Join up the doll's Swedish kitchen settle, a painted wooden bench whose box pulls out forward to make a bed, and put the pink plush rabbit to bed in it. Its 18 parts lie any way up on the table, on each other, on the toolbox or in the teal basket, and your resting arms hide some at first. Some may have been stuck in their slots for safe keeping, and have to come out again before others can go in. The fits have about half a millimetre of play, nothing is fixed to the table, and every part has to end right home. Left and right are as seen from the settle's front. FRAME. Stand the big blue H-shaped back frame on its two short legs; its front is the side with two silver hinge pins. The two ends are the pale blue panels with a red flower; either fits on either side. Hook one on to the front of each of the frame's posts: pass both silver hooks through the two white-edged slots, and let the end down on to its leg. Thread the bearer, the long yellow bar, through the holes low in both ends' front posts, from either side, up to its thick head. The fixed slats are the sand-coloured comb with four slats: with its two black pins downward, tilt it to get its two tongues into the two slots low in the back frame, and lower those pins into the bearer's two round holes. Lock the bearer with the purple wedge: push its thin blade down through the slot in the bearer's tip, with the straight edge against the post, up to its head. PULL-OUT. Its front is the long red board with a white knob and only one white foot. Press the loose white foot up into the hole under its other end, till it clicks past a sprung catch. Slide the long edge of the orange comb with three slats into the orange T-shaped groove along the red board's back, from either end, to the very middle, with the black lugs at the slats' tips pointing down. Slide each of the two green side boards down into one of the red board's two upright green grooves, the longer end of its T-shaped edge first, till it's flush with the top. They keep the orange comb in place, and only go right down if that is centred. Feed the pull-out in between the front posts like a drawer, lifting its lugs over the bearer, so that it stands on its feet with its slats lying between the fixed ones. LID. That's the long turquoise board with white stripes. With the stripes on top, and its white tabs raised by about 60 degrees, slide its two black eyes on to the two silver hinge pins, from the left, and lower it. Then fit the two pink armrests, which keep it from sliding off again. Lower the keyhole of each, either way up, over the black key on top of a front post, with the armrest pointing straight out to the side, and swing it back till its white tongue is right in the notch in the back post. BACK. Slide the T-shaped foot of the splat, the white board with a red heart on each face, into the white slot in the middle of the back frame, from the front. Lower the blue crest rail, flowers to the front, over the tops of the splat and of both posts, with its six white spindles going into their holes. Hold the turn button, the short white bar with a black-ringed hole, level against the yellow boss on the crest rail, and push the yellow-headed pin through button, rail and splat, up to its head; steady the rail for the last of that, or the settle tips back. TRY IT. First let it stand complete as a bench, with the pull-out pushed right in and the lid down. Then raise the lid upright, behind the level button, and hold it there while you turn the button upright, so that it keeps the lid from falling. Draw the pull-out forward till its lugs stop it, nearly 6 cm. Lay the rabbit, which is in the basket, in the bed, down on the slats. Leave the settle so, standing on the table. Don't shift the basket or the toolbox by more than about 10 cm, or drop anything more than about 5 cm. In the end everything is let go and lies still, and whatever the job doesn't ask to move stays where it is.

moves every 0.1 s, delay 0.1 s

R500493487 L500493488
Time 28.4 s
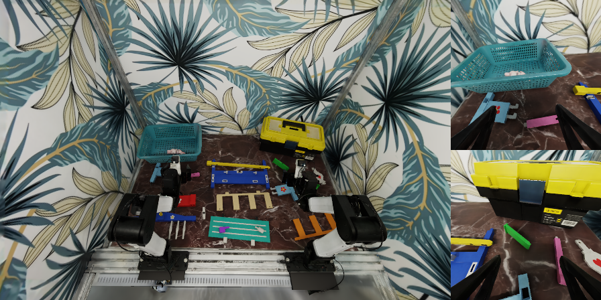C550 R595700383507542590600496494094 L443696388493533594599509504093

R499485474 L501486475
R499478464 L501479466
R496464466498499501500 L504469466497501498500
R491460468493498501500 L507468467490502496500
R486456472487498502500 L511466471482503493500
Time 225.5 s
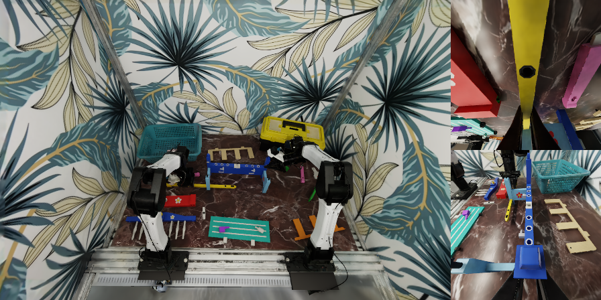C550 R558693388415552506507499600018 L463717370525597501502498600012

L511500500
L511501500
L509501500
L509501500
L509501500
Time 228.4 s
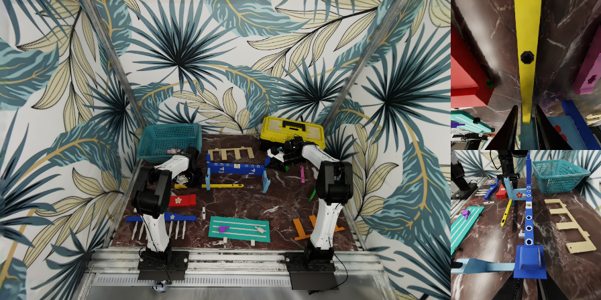C550 R558693388415552506506499600018 L473717370527596502502497600027

L498501500
L498501499
L498501499
L498501500
L498501499
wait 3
L496491499
L492482500
L490473499
L490465501
L479464501500499499515
L468467499499500499515
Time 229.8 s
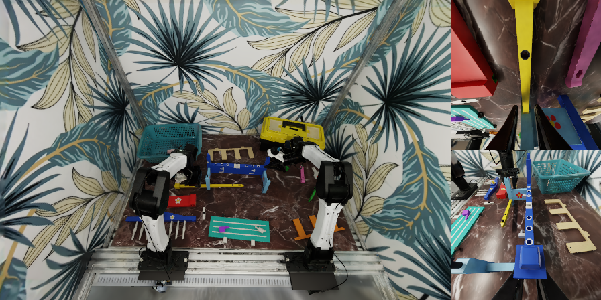C550 R558693388415552506506499600018 L471711370526596502503497600031

L466474496498500499507
L463481494498501498500
L463485494498503496500
L465488496499503495500
L464493498499503494500
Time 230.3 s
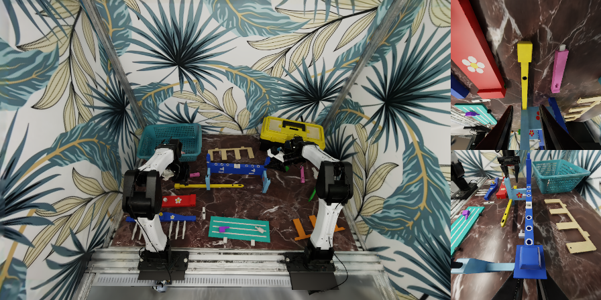C550 R558693388415552506506499600018 L455705371526597501501498600042

L468498497499503494500
L471502498499503494500
L482504498498503495500
L488507498498503495500
L491508499499503495500
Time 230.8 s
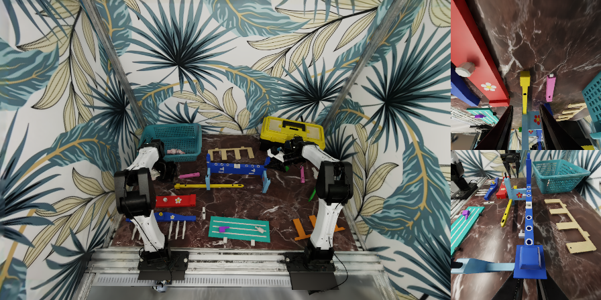C550 R558693388415552506506499600018 L441705371529596501502498600042

L491508500499502495500
L489508500499500495500
L492508501500500496500
L494506501500500496500
L495506502500500496500
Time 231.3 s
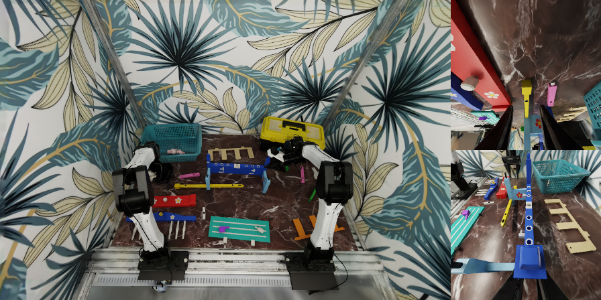C550 R558693388415552506506499600018 L437708371531595500503499600042

L494508501500500496500
L494508501500500496500
L496506502500500496500
L499504501499500496500
L501503501499499497500
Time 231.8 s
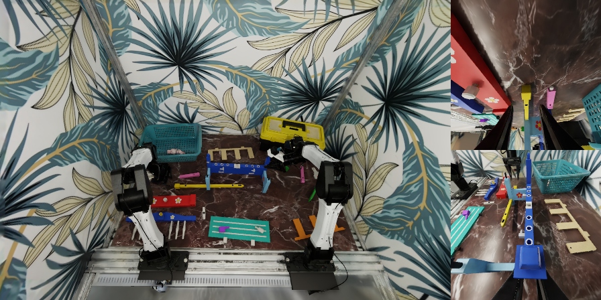C550 R558693388415552506506499600018 L434710371532595501504498600042

L501502501500499497500
L501501501500499497500
L501501501500499497500
hold
hold
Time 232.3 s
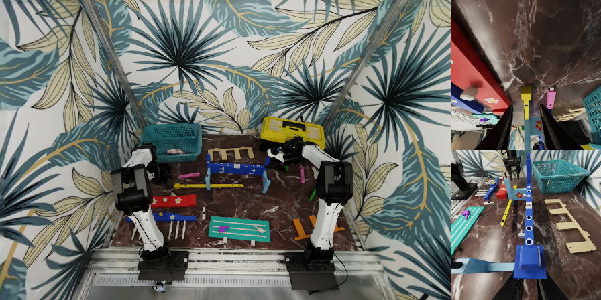C550 R558693388415552506506499600018 L434710371534594501504498600042

hold
hold
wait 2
L503508500
L507515500
L509521499
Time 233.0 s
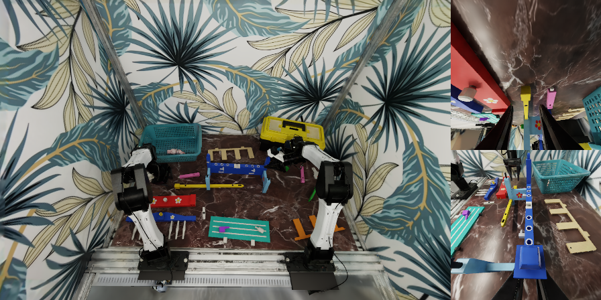C550 R558693388415552506506499600018 L435711372535594501503498600042

L508519497
L509516498
L508514500
L509514499
L509514498
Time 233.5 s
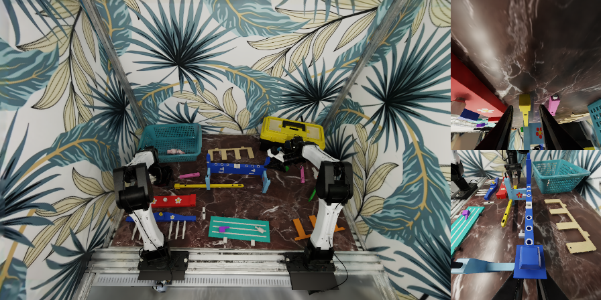C550 R558693388415552506506499600018 L436716372535594501504497600042

L508513497
L507510497
L507510497
L508511497
L507510496
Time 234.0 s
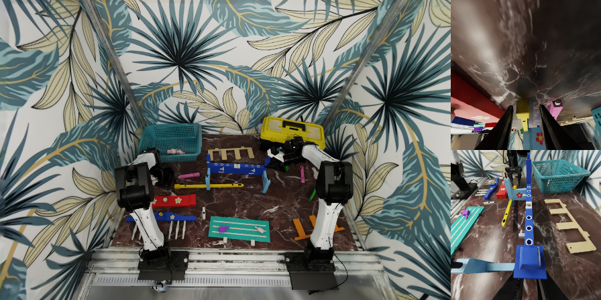C550 R558693388415552506506499600018 L437719372535594502504497600042

L506508495
L505505496
L505504496
L505504495
L505504495
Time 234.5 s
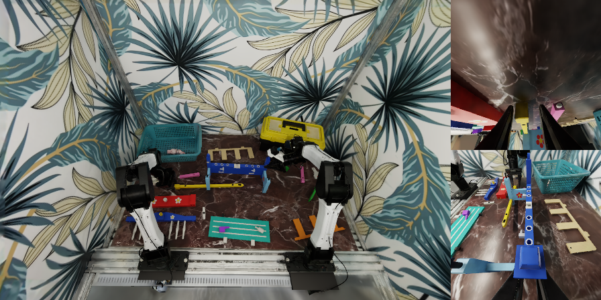C550 R558693388415552506506499600018 L437720372535594502504497600042

L504503496
L503502498
hold
L500501499499500500460
L500500500499500500460
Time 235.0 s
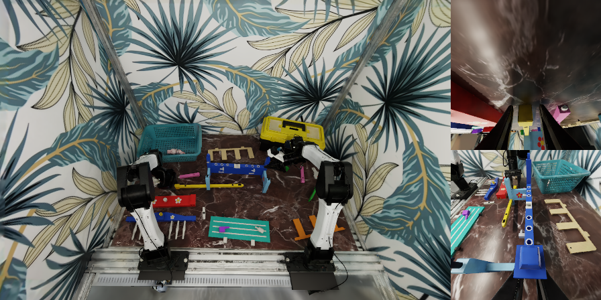C550 R558693388415552506506499600018 L439721371535594501503498600031

L500500500500500500481
L500500500500500500482
L500500500500500500482
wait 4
L501497500500500501490
L503495501500500503490
L504493501500501504490
L505490502500501505490
L506488502501501506490
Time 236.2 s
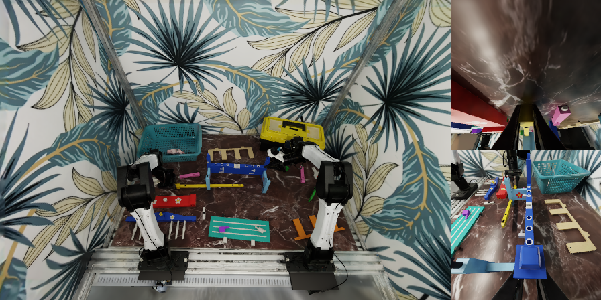C550 R558693388415552506506499600018 L439721371535594500502499600019

L508487502501501506490
L510488501501501506490
L507489501501501505490
L506489501502500505490
L505489501502500505490
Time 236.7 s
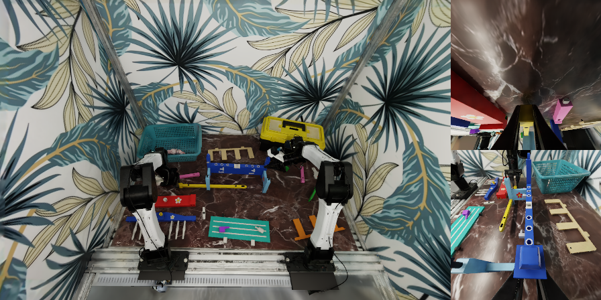C550 R558693388415552506506499600018 L443720372532595499504499600020

L505489500502500505490
L505490500502500504490
L504490500502499503490
L504491499502499503490
L505492499502499503490
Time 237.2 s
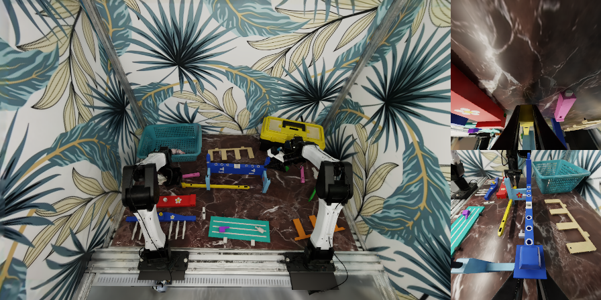C550 R558693388415552506506499600018 L447719372530595499505500600020

L506492500503499503490
L507492500503500503490
L506492501503500502490
L506493501503500502490
L506493501503500502490
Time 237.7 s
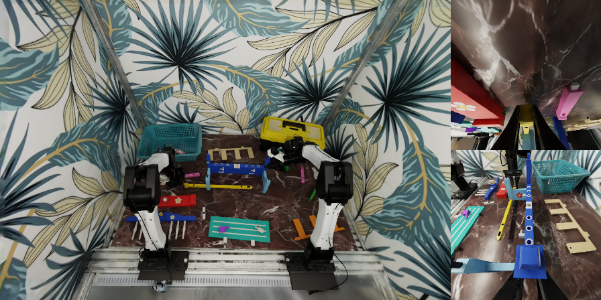C550 R558693388415552506506499600018 L450719371530595499504500600020

L507493501503500502490
L507493501503500502490
L507493500503500502490
L507493500503499502490
L507493500502500502490
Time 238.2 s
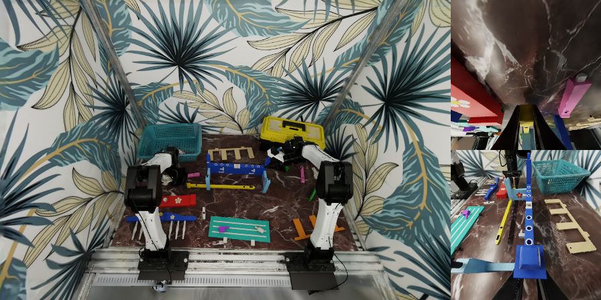C550 R558693388415552506506499600018 L454719371530595499505500600020

L507493501502500502490
L507493501502500502490
L507493501503500502490
L508494501503500502490
L508494501503500502490
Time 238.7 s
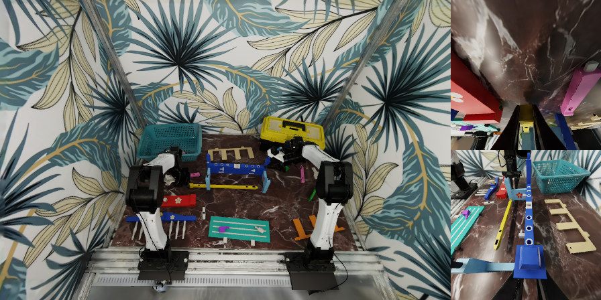C550 R558693388415552506506499600018 L457719371530595499504500600020

L507494501503500502490
L507494501503500502490
L507494501503499502490
L507494500502499502490
L507494501502499502490
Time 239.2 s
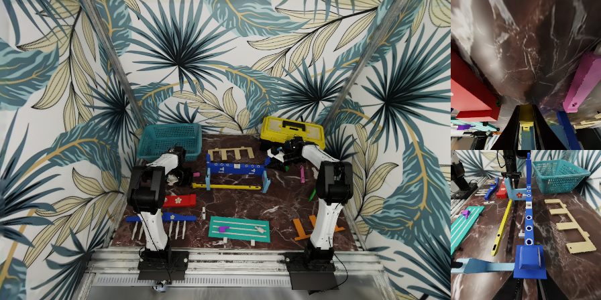C550 R558693388415552506506499600018 L461718371530595499505500600020

L504495501503500502490
L502495501503500502490
L500495501503500502490
L499495501503500502490
L499495501503500502490
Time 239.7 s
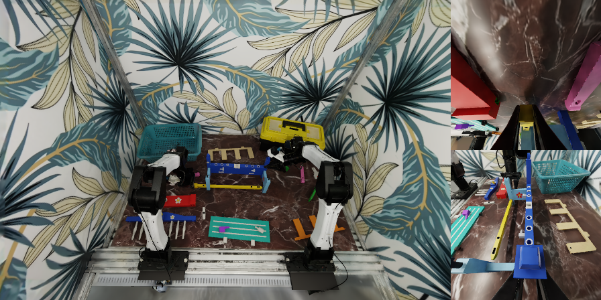C550 R558693388415552506506499600018 L463718370530595499504500600020

L499495501503500502490
L499495502502500502490
L498496502
L498496501
L499496501
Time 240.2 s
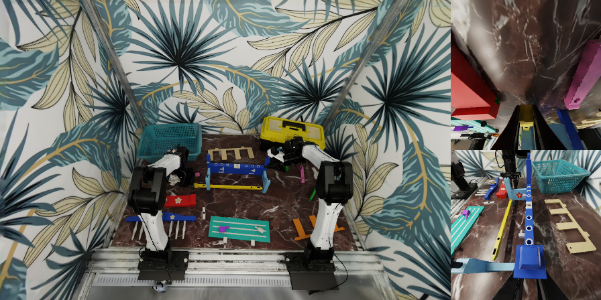C550 R558693388415552506506499600018 L463718370528596500504499600020

L499497501
L500497501
L500498501
L500498501
L500498501
L500498501
L500498501
L501498501
L501498501
hold
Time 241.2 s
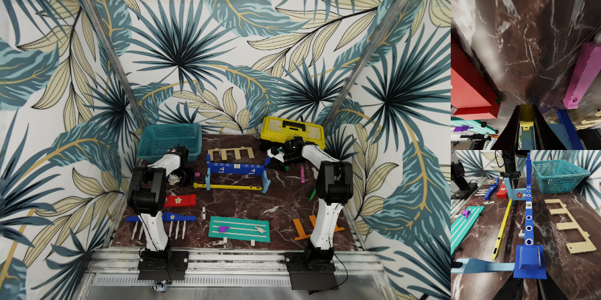C550 R558693388415552506506499600018 L462717370527596500504498600020

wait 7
L504501500
L506502499501499499490
L505502499
L505502499
L505502499
L505502499
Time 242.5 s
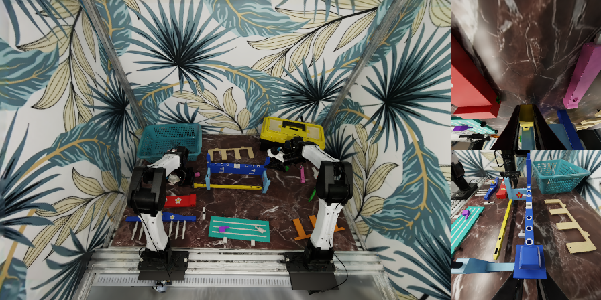C550 R558693388415552506506499600018 L462717370526596500503499600020

L504502499
L503502500
L501502499
L501502499
L500502499
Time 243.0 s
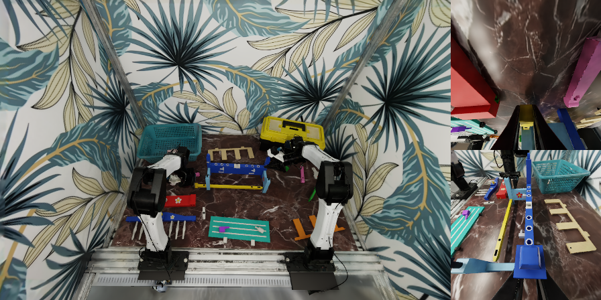C550 R558693388415552506506499600018 L464717370527596502503497600020

hold
hold
hold
hold
hold
hold
hold
hold
hold
hold
hold
L500501500
hold
hold
hold
hold
hold
hold
L500501500500500501490
L500502500
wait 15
L500501499
L501501499
L503501499
L504502499
L504501499
L504501499
L504501499
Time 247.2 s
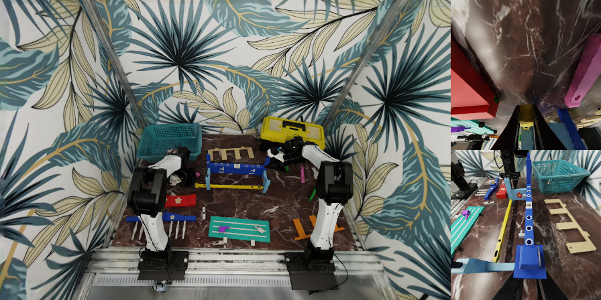C550 R558693388415552506506499600018 L464718370527596502503497600020

L503501499
L503501500
L503501500
L503501500
L503501500
L503501500
L503501500
L502501499
L502501499
L502501499
L500502499
L498502500
L498502499501500501490
L497502499
L497502499
L496503499
L496502499
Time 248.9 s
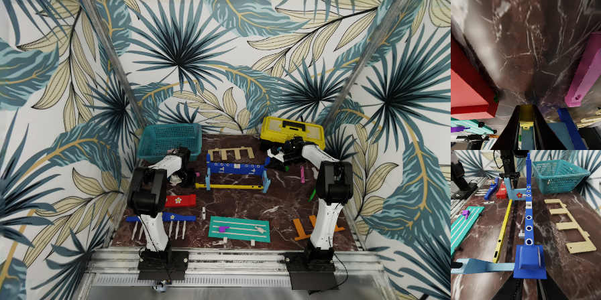C550 R558693388415552506506499600018 L465718370527596502503497600020

L496502499
L496502499
L496502499
L496502499
L496502499
L496502499
L496502499
L496502499
L496503499
L498502499500501501490
L499502499
L499502499
L499502499
L499502499
L499502499
L499502499
L499502499
L499502499
L499502499
L499502499
L499502499
L497502499
L495502500501500501490
L496502500
L496502500
L496502500
L496502500
L496502500
L496502500
L496502500
L496502500
L496502500
L496502500
L497502499500501501490
L499502499499502501490
L499501499
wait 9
L500502500
hold
L501502499501501501490
L502502499
L503502499
L503502498
L503503498
L503502497
L503502498
L503502498
L503502497
L503502497
L503502497
L503502497
L503502497
L503502497
L503502498
L503502498
L503502499
L503501499499501501490
L504501499
L504501500
L504501501
L504501501
L504501501
L504501501
L503501501
L504501501
L504501501
L503501501
L501501501
L500502501501500501490
L499502500
L498502500
L497502499
L496503498
L496503498
L496503498
L496503498
L496503498
L496503498
L496503498
L496503498
L496503498
L496503498
L496503498
L498503498
L500502498
L501502498500501501490
L501502498
L502502499
L503502499
L504502500
L505501500
L505501500
L505501500
L505502500
L505502500
L505502500
L505501500
L505501500
L505502500
L505501500
L505501500
L503502500
L501502500
L500502500
L499502500
L498502500
L498502500
L497502500501500501490
L496503500
L496502500
L496503499
L496503499
L496503499
L496503498
L496503498
L496503498
L496503498
L496503498
L496503498
L498502498
L500502498
L500502498
L501502498
L502502498500501501490
L503502499
L504502499
L505502499
L505502500
L505501500
L505501500
L505502500
L505501500
L505501500
L505501500
L505501500
L505501500
L505501500
L503502500
L501502500
L500502500
L499502500
L499502500
L498503499
L497503499
L496503499501500501490
L496503499
L496503499
L496503498
L496503498
L496503498
L496503498
L496503498
L496503498
L496503498
L496503498
L498503498
L500503498
L501502498
L501502498
L502502498500501501490
L503502498
L504502499
L505502499
L505502499
L505502499
L505502499
L505502499
L505502499
L505502499
L505502499
L505502499
L505502499
L505502499
L503501500
L501500500500500500490
L500500500
L499499501
L499498501
L498497501
L498497501
L498498501
L498498501
L498498501
L498498501
L498498501
L498498501
L498498501
L498498501
L499498501
L499498500
L500498500
L500498500
L500498500
L500498500
L500498500
hold
hold
hold
hold
L503499500
L505499499
L507499499
L507499500
L509499500
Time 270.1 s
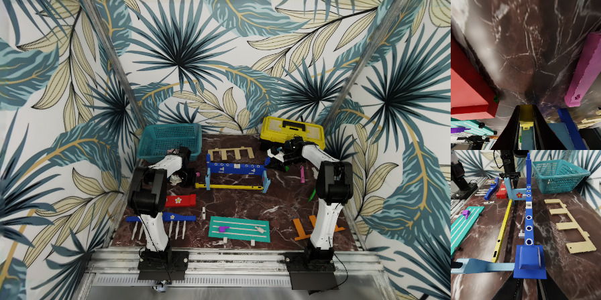C550 R558693388415552506506499600018 L464718370526596502503497600020

L510499500
L511499500
L511499500
L508499500
L507499500
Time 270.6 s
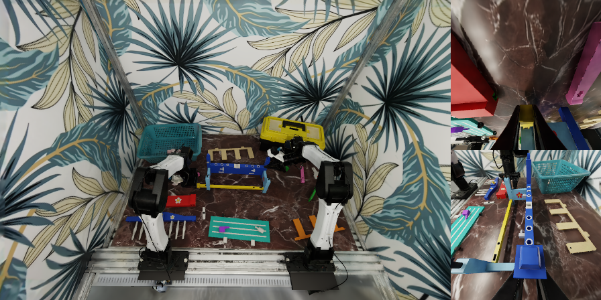C550 R558693388415552506506499600018 L466717370525597502503497600020

L506499500
L506499500
L506499500
L506499500
L505499500
L504499500
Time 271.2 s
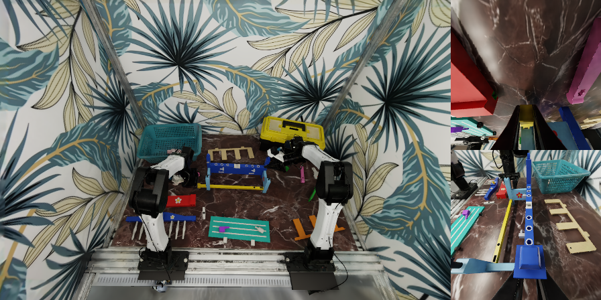C550 R558693388415552506506499600018 L467717370525597502503497600020

L504499500
L503499500
L502500500
hold
hold
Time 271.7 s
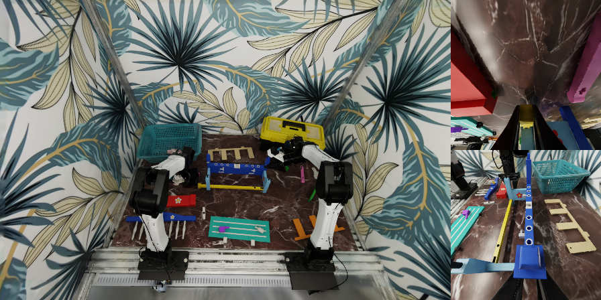C550 R558693388415552506506499600018 L468717370525597502503497600020

L501500500500500499490
L500501500500500500490
L500500500500500500517
L500500500500500500517
L499500500500500501515
L495502499500501503500
L494502499500501504500
L494502499500501504500
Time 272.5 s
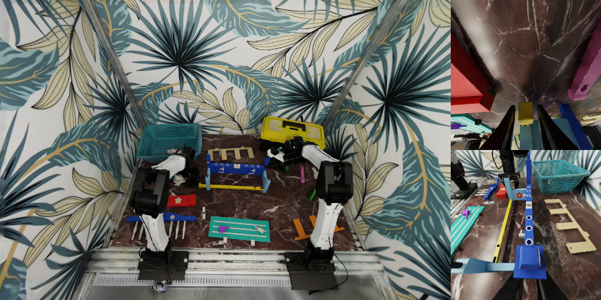C550 R558693388415552506506499600018 L469717370528596502502497600036

L494501499500501503500
L495501499500501503500
L496501499
L497501499
L498500499
hold
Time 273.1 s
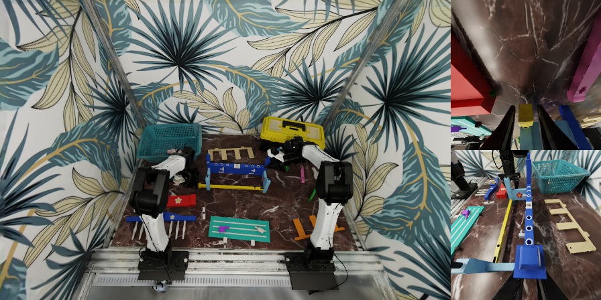C550 R558693388415552506506499600018 L468717370525597503503496600036

hold
hold
hold
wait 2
L497491501
L494481501
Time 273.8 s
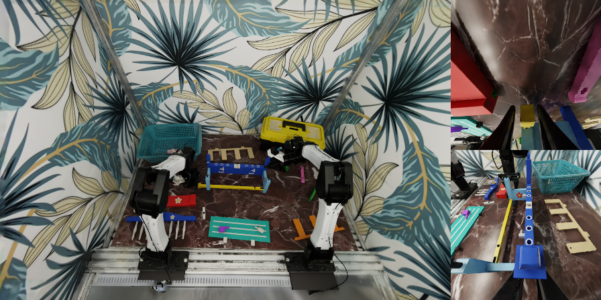C550 R558693388415552506506499600018 L468717370525597502503497600036

L493472502
L492466504
L492467501502507496465
L493472496502514493465
L494475493503520491486
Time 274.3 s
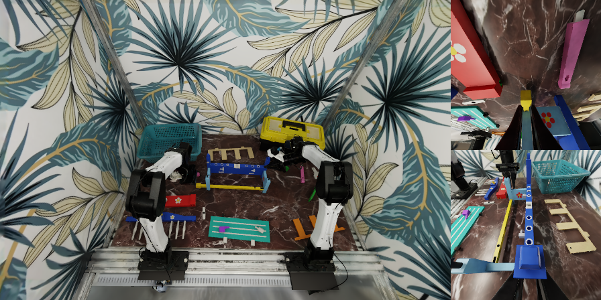C550 R558693388415552506506499600018 L465709370525597502506496600007

L497474492504524489500
L500472493506525487500
L501470495508526486500
L501471494509526485500
L502471494510525485500
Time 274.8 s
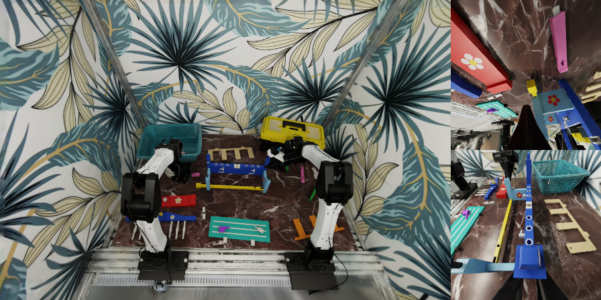C550 R558693388415552506506499600018 L462701367535594498532490594000

L502471494512525485500
L503470495513524484500
L503470496514524484500
L503471497515523484500
L504472497517523484500
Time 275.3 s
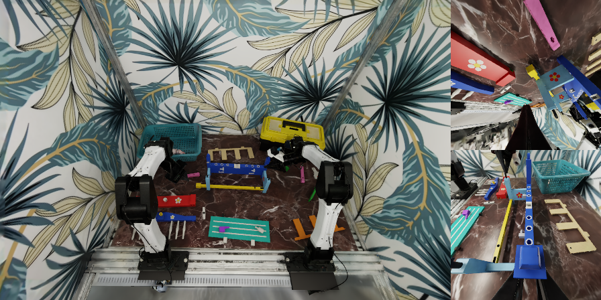C550 R558693388415552506506499600018 L460692364548587496554473580000

L504473497518522484500
L504473498519521484500
L504474499520520484500
L504475501521519484500
L504476502522518484500
